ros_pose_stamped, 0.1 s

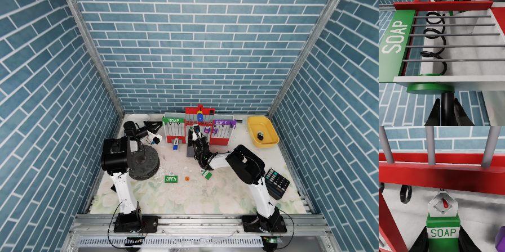R 474 26 133, 98 19 -6, 19 -98 0, 35. L 502 228 163, 55 -84 -1, -1 0 -100, 17. Camera -126 60 893, 64 -1 -77, 0 -100 1
right_pose: {position: {x: 0.4741, y: 0.0263, z: 0.1334}, orientation: {x: -0.725, y: -0.071, z: -0.683, w: 0.065}}
right_gripper: {position: 0.0353}
left_pose: {position: {x: 0.5019, y: 0.2283, z: 0.1628}, orientation: {x: -0.207, y: 0.680, z: -0.675, w: 0.198}}
left_gripper: {position: 0.0171}

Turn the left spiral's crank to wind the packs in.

right_pose: {position: {x: 0.4742, y: 0.0264, z: 0.1336}, orientation: {x: -0.724, y: -0.070, z: -0.683, w: 0.065}}
right_gripper: {position: 0.0000}
left_pose: {position: {x: 0.4886, y: 0.2281, z: 0.1699}, orientation: {x: -0.164, y: 0.691, z: -0.686, w: 0.160}}
left_gripper: {position: 0.0120}
